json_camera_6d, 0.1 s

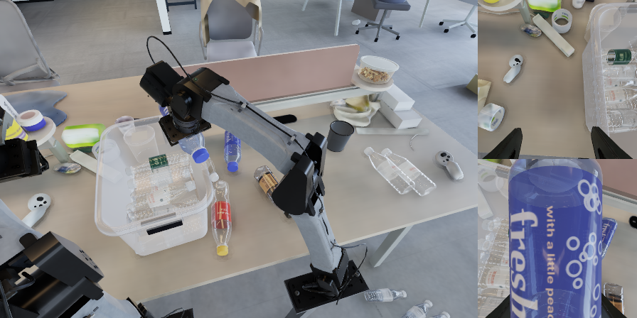R -146 -78 654, -23 11 97, 86 -45 26, 64. L -440 21 494, -17 18 97, 95 -24 21, 70. Camera 719, 0 -67 -74
{"right": {"position": [-0.146, -0.078, 0.654], "rotation": [-0.465, -0.886, -0.006, 0.856, -0.450, 0.255], "gripper": 0.064}, "left": {"position": [-0.440, 0.021, 0.494], "rotation": [-0.274, -0.953, 0.132, 0.947, -0.242, 0.212], "gripper": 0.070}}

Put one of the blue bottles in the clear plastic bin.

{"right": {"position": [-0.203, -0.066, 0.606], "rotation": [-0.601, -0.770, -0.213, 0.678, -0.632, 0.375], "gripper": 0.057}, "left": {"position": [-0.440, 0.021, 0.494], "rotation": [-0.273, -0.953, 0.132, 0.947, -0.242, 0.212], "gripper": 0.070}}
